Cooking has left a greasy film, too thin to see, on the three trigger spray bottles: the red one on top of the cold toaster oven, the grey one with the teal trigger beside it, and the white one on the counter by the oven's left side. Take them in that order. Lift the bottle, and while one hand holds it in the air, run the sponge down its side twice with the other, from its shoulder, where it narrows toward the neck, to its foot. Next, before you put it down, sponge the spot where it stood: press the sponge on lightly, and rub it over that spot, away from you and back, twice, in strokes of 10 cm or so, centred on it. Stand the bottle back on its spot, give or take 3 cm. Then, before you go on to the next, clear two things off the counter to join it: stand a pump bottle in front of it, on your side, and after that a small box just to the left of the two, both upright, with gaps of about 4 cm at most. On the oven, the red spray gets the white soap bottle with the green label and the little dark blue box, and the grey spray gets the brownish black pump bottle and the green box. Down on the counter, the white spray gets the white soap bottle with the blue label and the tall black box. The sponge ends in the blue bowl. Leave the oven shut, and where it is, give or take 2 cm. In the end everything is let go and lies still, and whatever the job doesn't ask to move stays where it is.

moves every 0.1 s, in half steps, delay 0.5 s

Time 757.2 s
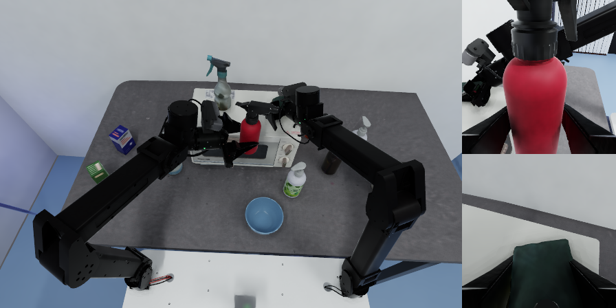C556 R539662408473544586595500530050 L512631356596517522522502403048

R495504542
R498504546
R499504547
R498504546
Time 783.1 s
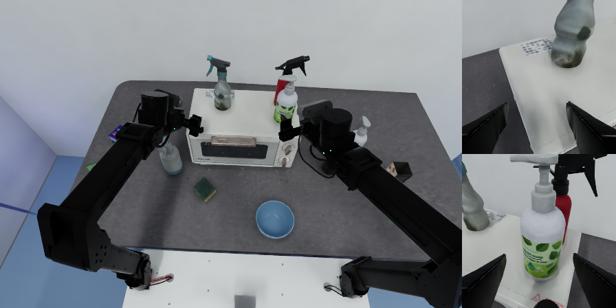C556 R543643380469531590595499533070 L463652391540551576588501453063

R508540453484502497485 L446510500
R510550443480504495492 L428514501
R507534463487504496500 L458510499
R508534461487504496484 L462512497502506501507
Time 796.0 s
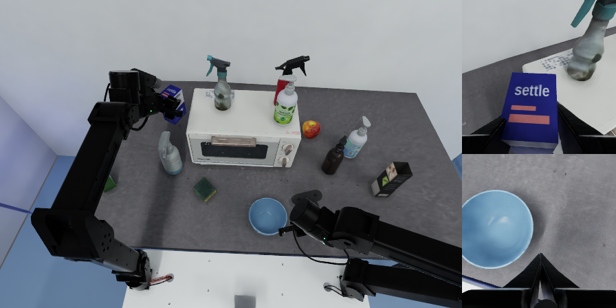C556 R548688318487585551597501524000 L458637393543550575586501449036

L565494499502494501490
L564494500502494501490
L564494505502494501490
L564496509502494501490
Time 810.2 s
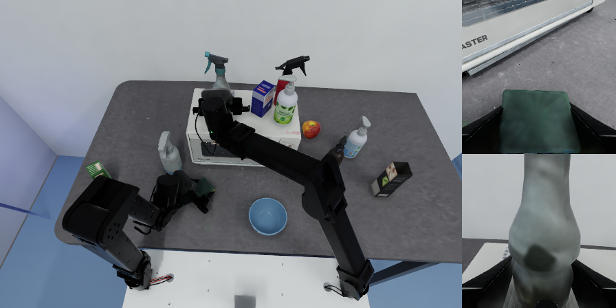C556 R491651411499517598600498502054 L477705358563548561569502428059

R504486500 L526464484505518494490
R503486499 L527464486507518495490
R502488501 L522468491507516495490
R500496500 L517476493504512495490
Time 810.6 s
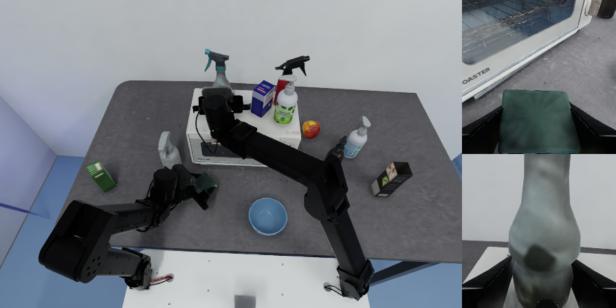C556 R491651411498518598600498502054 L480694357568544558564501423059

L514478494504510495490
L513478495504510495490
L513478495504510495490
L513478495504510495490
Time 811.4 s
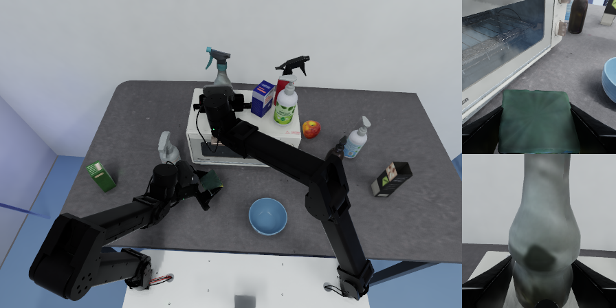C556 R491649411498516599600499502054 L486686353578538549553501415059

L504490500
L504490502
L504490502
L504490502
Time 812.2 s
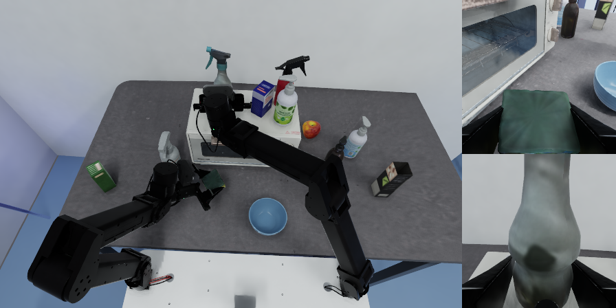C556 R491649411498516599600499502054 L487684353580536547550501413059

hold
R506502492500496500490
R512502484500490500490
R518502469502478501490
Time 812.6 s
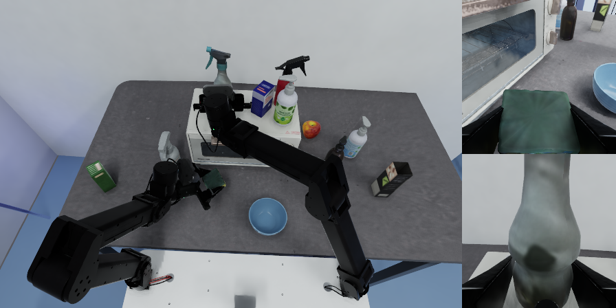C556 R491649411498516599600499502054 L488683353581536547549501413059

R523498458504470502490
R525494448504464502490
R526494442503460504490
R526494437503460504490 L504494495501504498490
R527494435504460502490 L510488494502510496490
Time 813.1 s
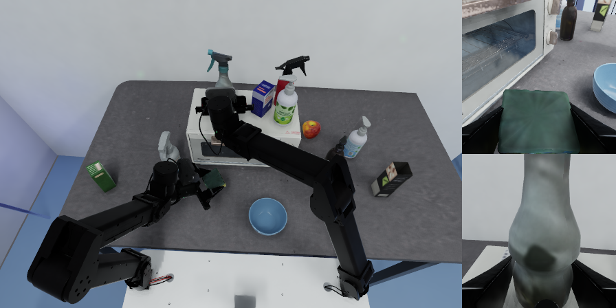C556 R494650408492518598600498508054 L488683353581536547549502413059

R515494456504470502490 L508490493502508496490
R514492453504470502490 L512484488503512495490
R521496439502466501490 L521476484504520491490
R517494448502470501490 L519478485504518493490
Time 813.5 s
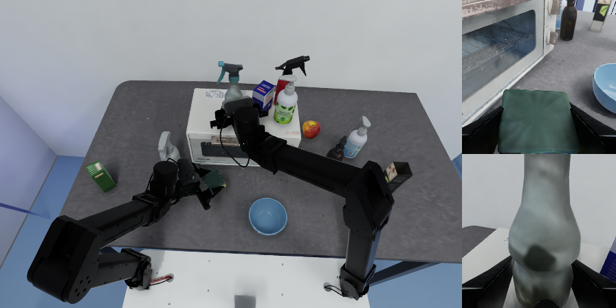C556 R501651397470518594595499530054 L488683353581535546549502413059

R517494448504470502490 L522474482503520490490
R520504436502466501490 L526468479503524488490
R517502442502470501490 L523470480503524488490
R517502442502470501490 L523470480503522488490
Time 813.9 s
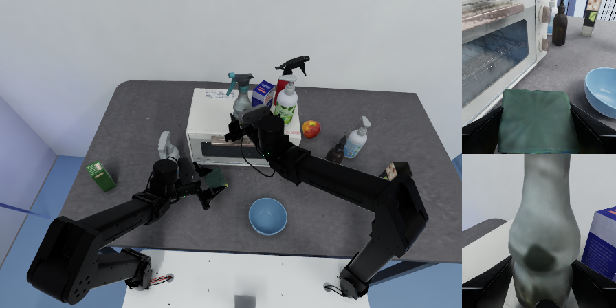C556 R506651387453518586588499548054 L491679351587531539541502409059

R522512433502468501490 L526468479503524488490
R522514433502470501490 L528466480503524488490
R520516432502468501490 L526468479501524489490
R523518431502468501490 L526468479499524488490
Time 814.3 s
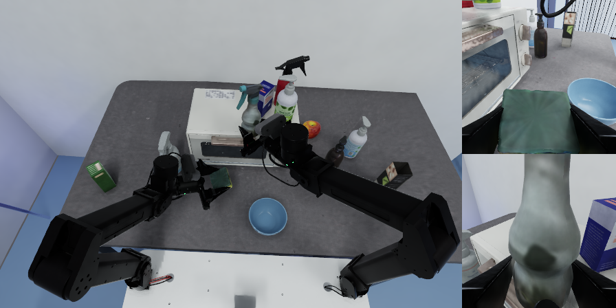C556 R510650377438517577578499563054 L495673348593523527528502404059

R524522429500468500490 L526468479499524488490
R522526428500466500490 L523472480499520488490
R524530427500466500490 L520474483498518490490
R524532429501466498490 L519476485498518490490
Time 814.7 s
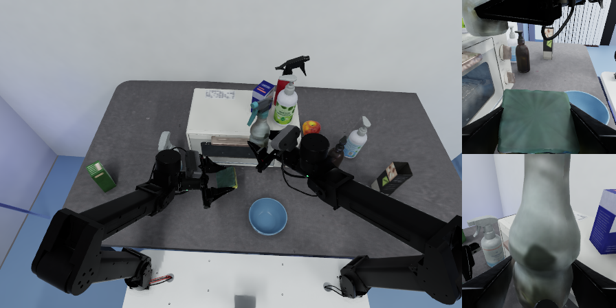C556 R515653365426517565566499575054 L500667345598516513513503401059

R524532429501466498490 L531480486499514493490
R524534427500466500490 L545486486498512495490
R513524446499474502490 L535492493497506496490
R508518457499480502490 L532492498
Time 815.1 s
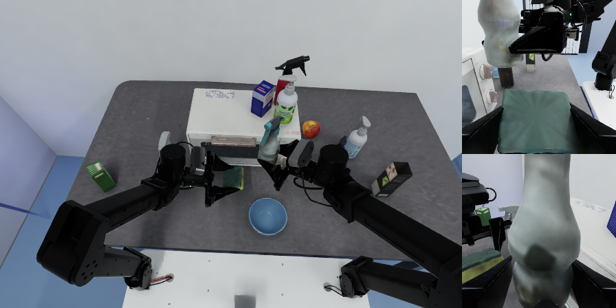C556 R522658352414516549549499587054 L505661341600508498498503400059

R510516461500482500490 L538486501
R507514468498486499490 L540482500
R501508480497490501490 L532486502
R499504488497494501490 L526490502495496502490
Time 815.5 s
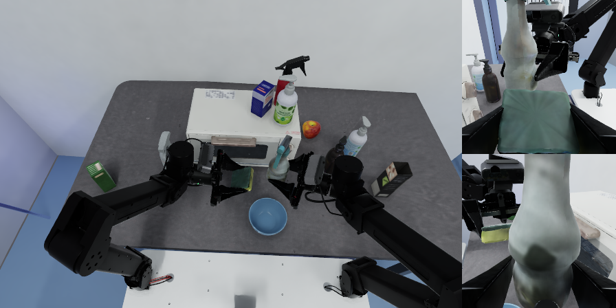C556 R526663343408517536536499593054 L511658338599504490490503401059

R499504488 L521494502495496502490
R497504488 L517496502
R496502489 L512500503
R497502492 L510500503
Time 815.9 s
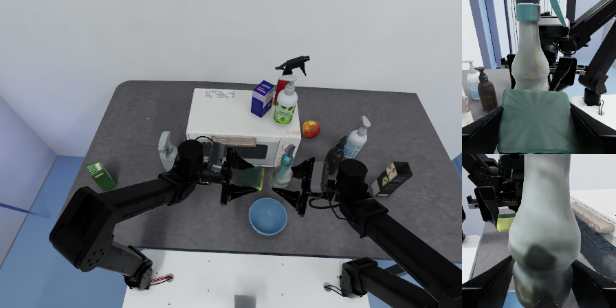C556 R527664339406517531531498595054 L519654338599503490490504401059

R498502495 L512500503
R500502496 L514498503
L514498503
L510500503
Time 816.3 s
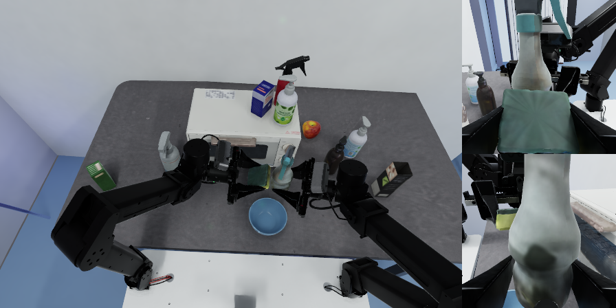C556 R527664338406517529530499595054 L521652337599503490490504401059

L505504503
L504504502
L504504502
L504504502
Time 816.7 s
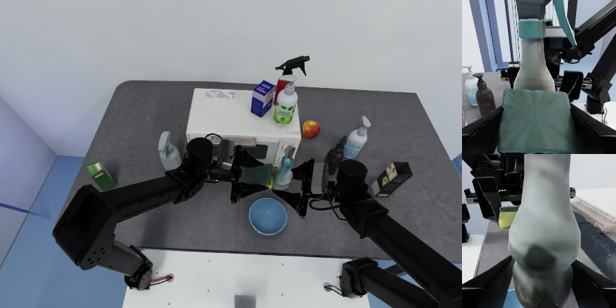C556 R527664338406517529529499596054 L523651338599503490490503401059

L504504502
L504502502
hold
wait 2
L507488499
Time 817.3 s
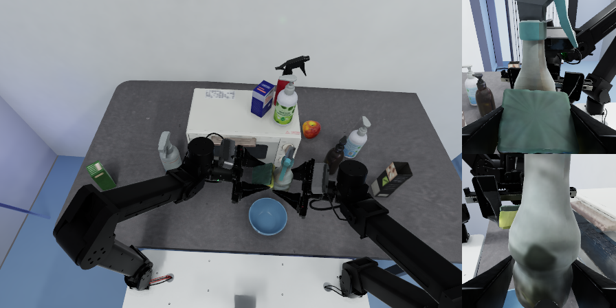C556 R527665338406517529529499596054 L524651338599504491491503400059

L512474499
R496498498 L514466498
R495500496 L515462496
R495500496 L510476494
L500496496
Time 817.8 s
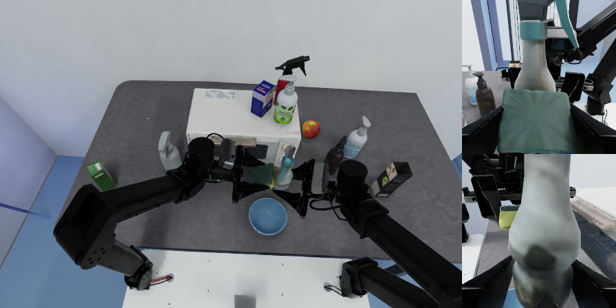C556 R528665338406517530530499595054 L524651338600504491491501400059

L492518498
L485532499
L482550500
R501498503 L485558499
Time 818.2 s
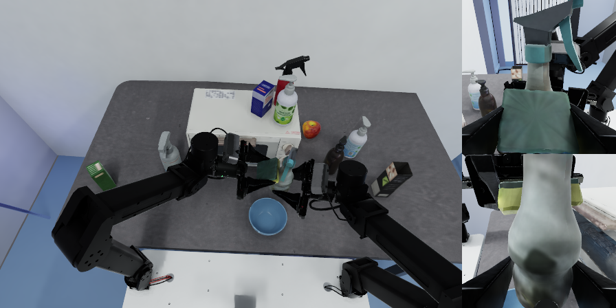C556 R527665337406517528529500596054 L526645338600504492492503400059

R501496503 L490566497
R501492503 L495572497
R499492502 L498570495
R497494501 L499564493
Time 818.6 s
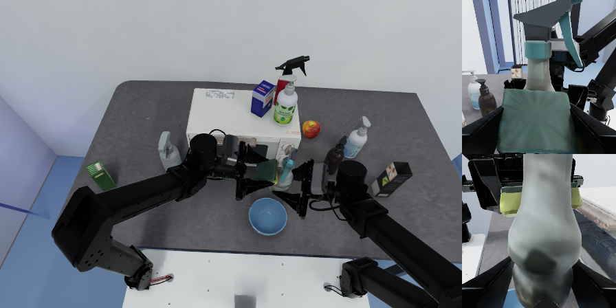C556 R527665337406517528529500596054 L525649338600503493493503400059

R498494499 L500556491
R498494499 L500552491
R497494496 L484532492
R497494496 L468514493498504504490
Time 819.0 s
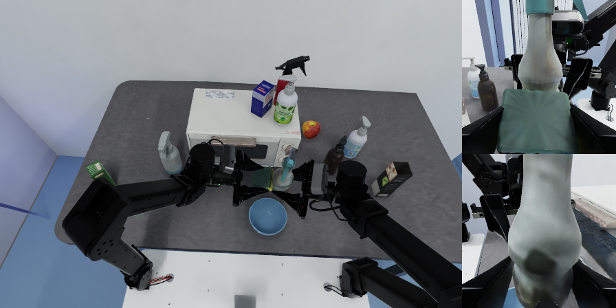C556 R527666338406518529530501596054 L524662339600504494493502400059

R504508502 L470472498
R503510504 L482454496
R503508504 L498430495
R503508504 L506416496
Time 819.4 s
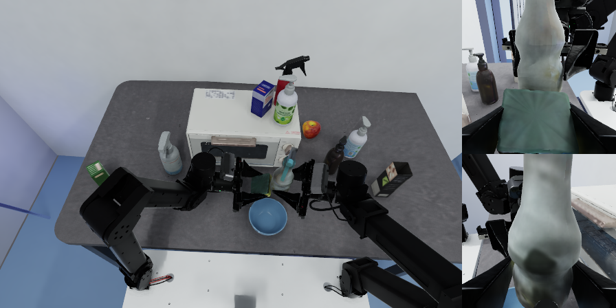C556 R527664337405516528528498596054 L523670338600504493493501400059

R503504504 L515424496
L520440496
L521464497
L521478497
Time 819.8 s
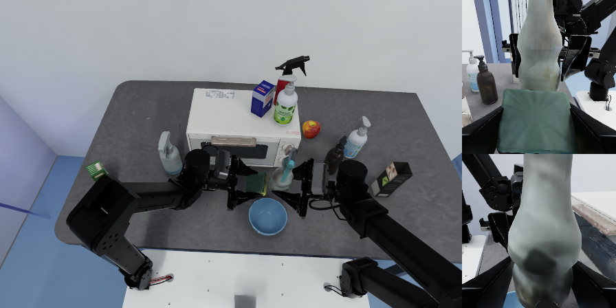C556 R527664337405516527528499596054 L520660338600504492492503400059

L512494499
hold
L491518500
L485532499
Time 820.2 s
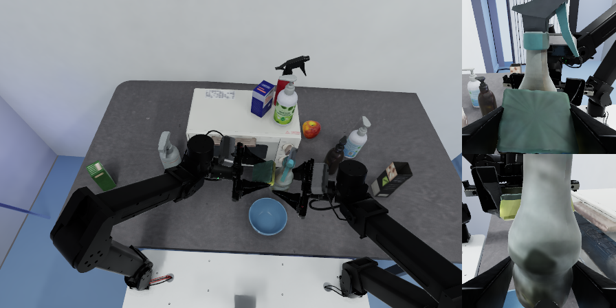C556 R527664338406517528529499596054 L525646338600504492491503400058

L484548501
L487554500
R499496497 L490556497
R497494496 L495550497
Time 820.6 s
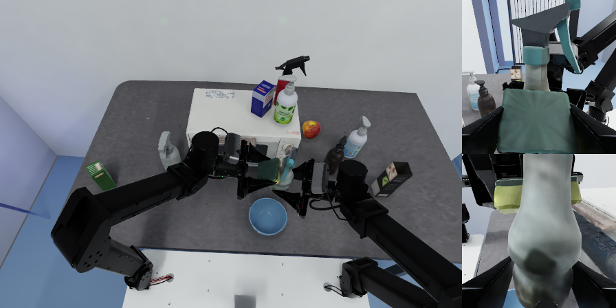C556 R527665338406517529529500596054 L526647338600504492492503400058

R497494496 L497540496
R497498496 L497528496
R497498496 L498526495
L498524495
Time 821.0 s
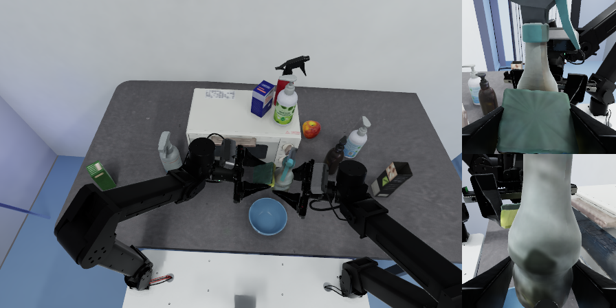C556 R527665338406517529530500595054 L524656339600504493493502400058

L498524495
R498496499 L498524495
L499524493
L499524493
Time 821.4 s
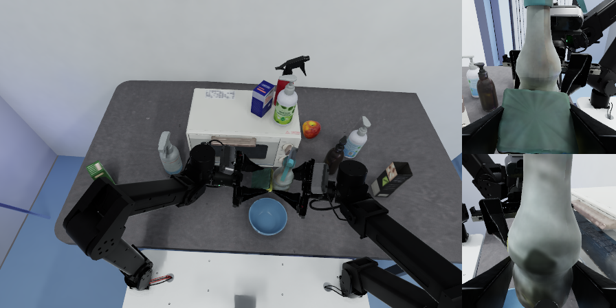C556 R527665338406517529530500595054 L524660339600504493493503400058

L499518493
R499496497 L499514493
R499496497 L499512493
L500512491
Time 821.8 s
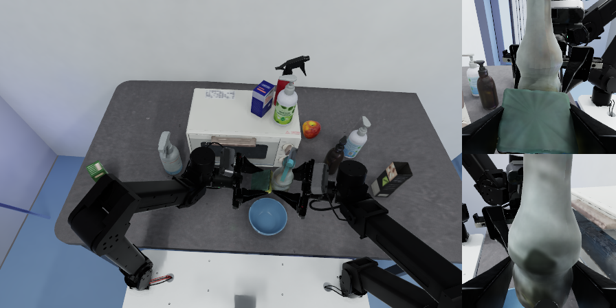C556 R527665338406517529530500595054 L524663339600503493493503400058

L499512493
L501510494
L501510494
L499508493
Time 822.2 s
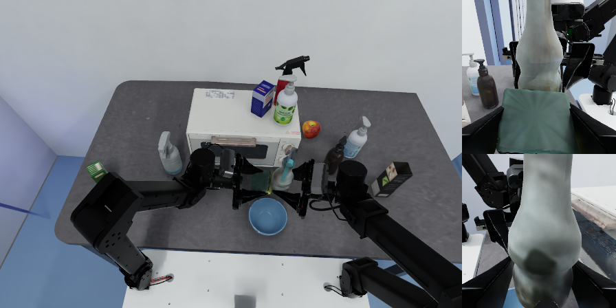C556 R527665338406517529530500596054 L524663339600503493493503400058

L499524493
L501540494
L478534496
L457520497
R505506509 L444492510503496499490
R506510510496506498490 L442484518504488502490
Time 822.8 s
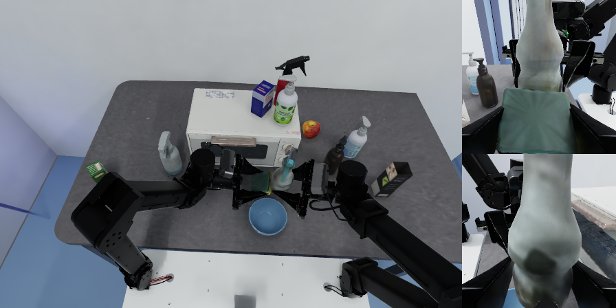C556 R527665338406517529529500596054 L524664339600503493493503400058

R506510510496506498490 L453478528501478507490
R505508504 L465474534499470511490
R502506501 L474472545498462513490
R502506501 L478468554500460513490
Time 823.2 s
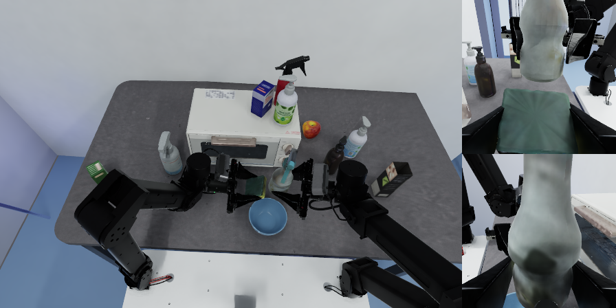C556 R526663336405515526526498597054 L517669339600505494494501400058

L477464560497458514490
L476464562497458516490
L473466565495460515490
L471470568493460514490
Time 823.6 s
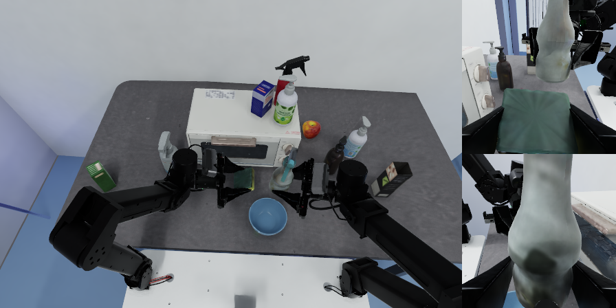C556 R527664338405516528528499596054 L510664344599510511510501401058

L477480547496474509490
L476482549494474508490
L475480561493468510490
L477482551496472507490
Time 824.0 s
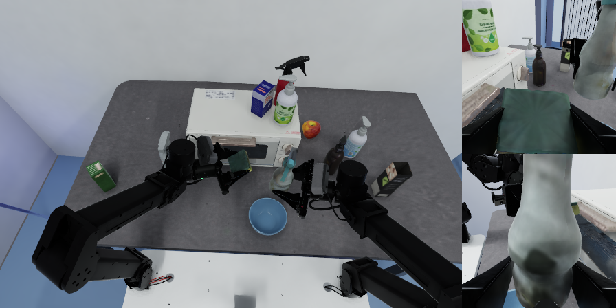C556 R527665338405516528529499596054 L506656356591520536536502407058

L476488553495472506490
L475488564492468507490
L479486552496474505490
L477490551496472505490
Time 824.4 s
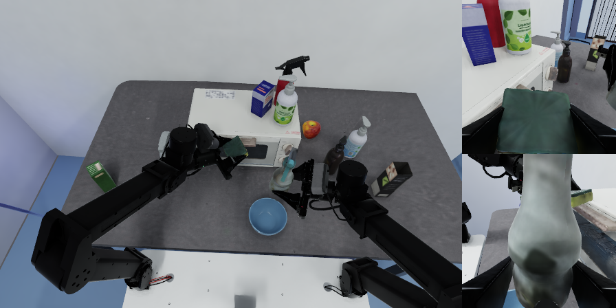C556 R527665338405516528529499596054 L502652367580529553555502416058

L477490565492468507490
L479488552496474505490
L477490551494474504490
L475488564491468505490
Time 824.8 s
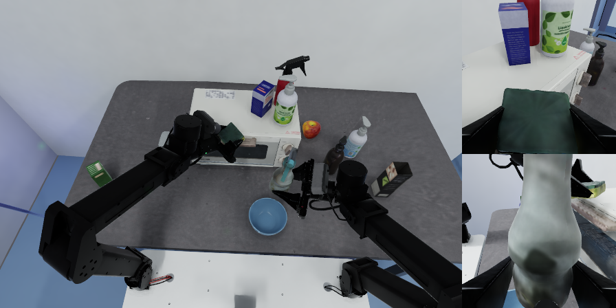C556 R527665338405516528529499596054 L499651376569535563567502426058

L476488553494472504490
L475500546495476502490
L478504549495476502490
L481502540497480501490
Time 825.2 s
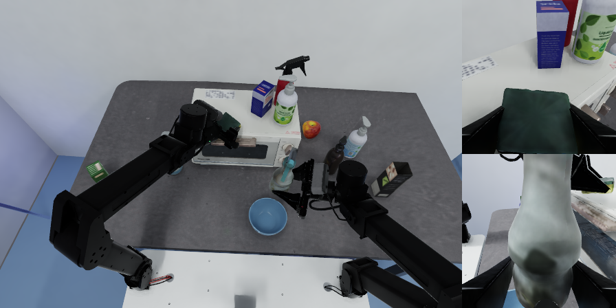C556 R527665338405516528529499596054 L496650387555542572579502439058

L486512524498488499490
L489518517501492498490
L490520515501492498490
L493514514503494499490
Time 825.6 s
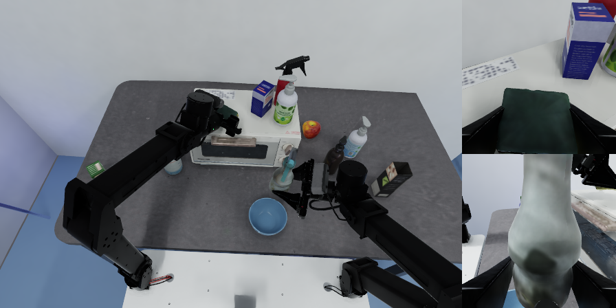C556 R527665338405516528529499596054 L493651396542547578588502452058

L494504513504496497490
L495504511
L496504509
L494508508
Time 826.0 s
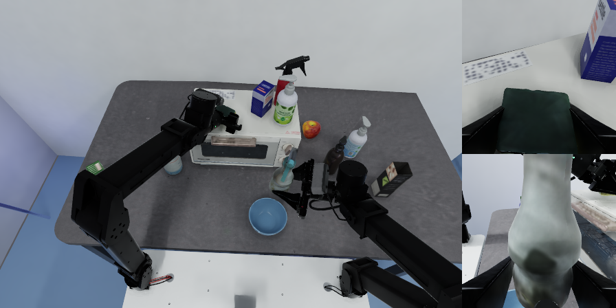C556 R527665338405516528529499596054 L492656397538549578589501455058

L494508508
L495512506
L494512504
L494512504
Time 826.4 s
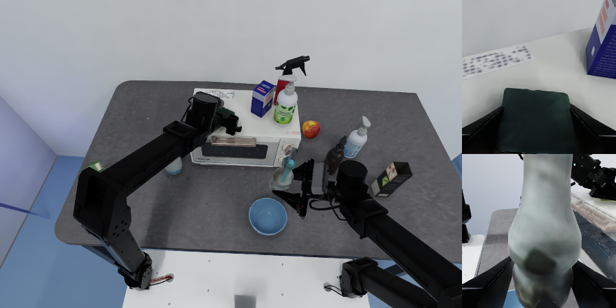C556 R527665338405516528529499596054 L492658398538548579590501456058

L492512503
L493512501
L493512501
L492512503
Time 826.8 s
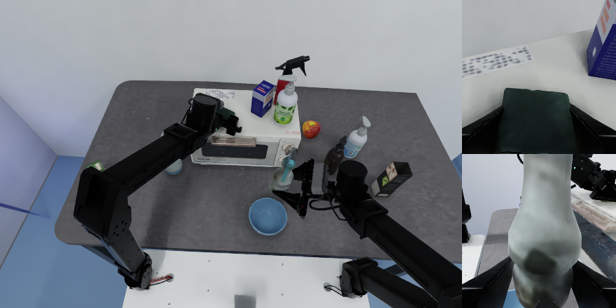C556 R527665338405516528529499596054 L492658399538546580590501456058

L493510501
L493510501
L496510518
L498508537
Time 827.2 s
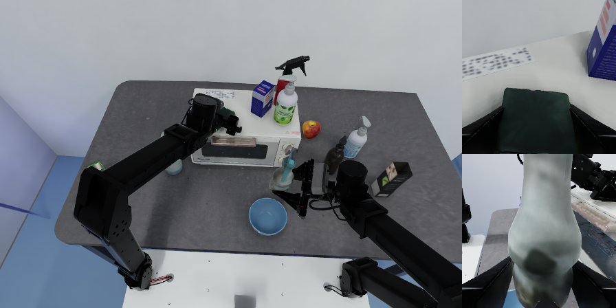C556 R527665338405516528529499596054 L492658399538546580590501456058

L500508551
L500508555
L501508556
L500506558
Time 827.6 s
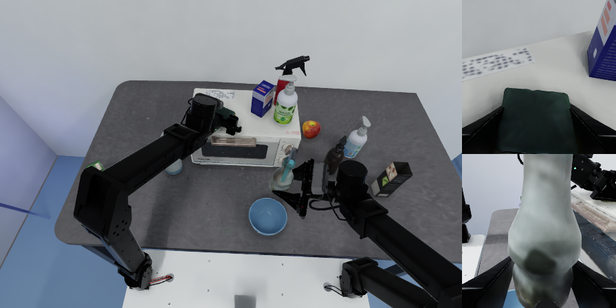C556 R527665338405516528529499596054 L492658402538546580590501457058

L500506558
L503508557
L504508551
L502508546
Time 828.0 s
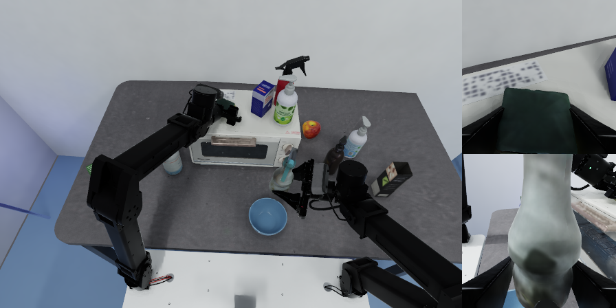C556 R527665338405516528529499596054 L492658413538546580590500457058

L502508510
L500508478
L500508449
L503508435
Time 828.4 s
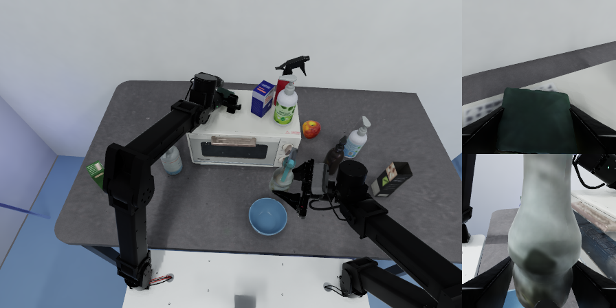C556 R527665338405516528529499596054 L492658424538546580591500458058

L507508426
L507508426
L507510426
L507510427
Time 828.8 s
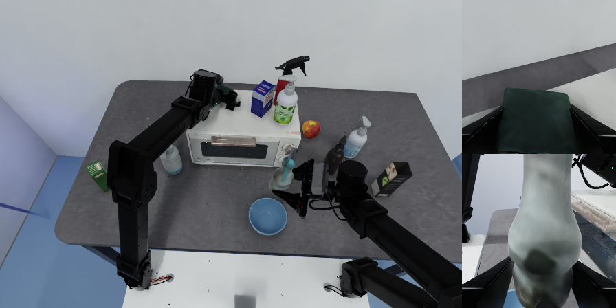C556 R527665338405516528529499596054 L491658422537546581591501458058

L508510439
L509510451
L508508488
L509508522
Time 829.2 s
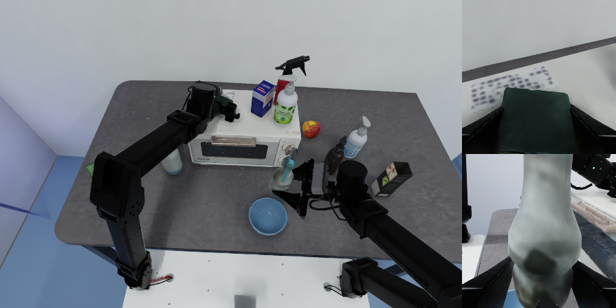C556 R527665338405516528529499596054 L490658407536545582591502459058

L508508546
L505506554
L501506556
L501508556
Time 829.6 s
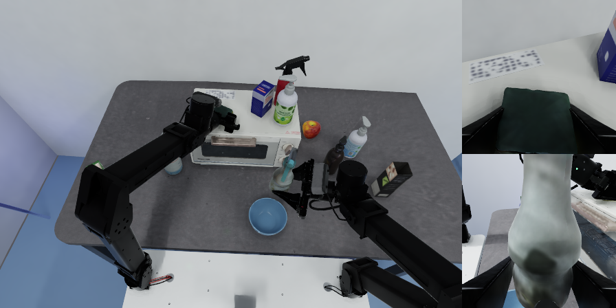C556 R527665338405516528529499596054 L490658401536545581591501459058

L500508558
L503506557
L502506550
L502508546
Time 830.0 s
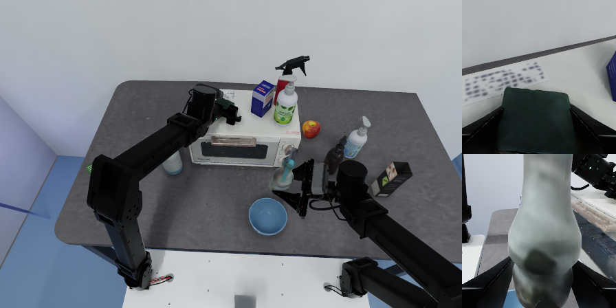C556 R527665338405516528529499596054 L491658412538546580591500457058

L502508510
L500508478
L500508449
L506508434
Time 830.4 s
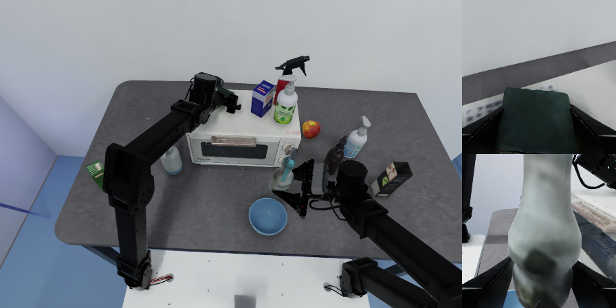C556 R527665338405516528529499596054 L492658423537546580591500458058

L507508426
L507510426
L507510427
L507510430
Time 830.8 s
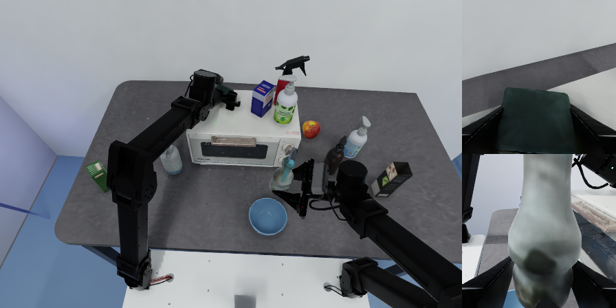C556 R527665338405516528529499596054 L490658420537546581591502458058

L508510453
L509510464
L508510461
L509494469
